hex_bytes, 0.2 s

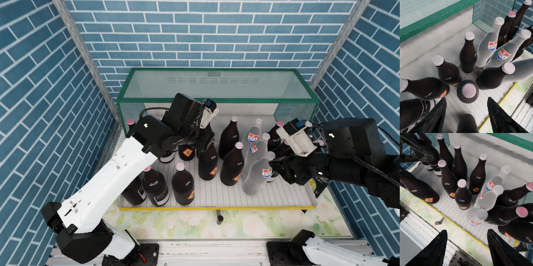R 234 411 255, -39 71 58, 82 -1 57, 59. L 27 442 370, 49 67 56, 75 0 -66, 60. Camera 798, 1 76 65, 100 -1 0

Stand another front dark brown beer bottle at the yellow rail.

8008008008008008005A47FA8007FE8087FA7FF59E
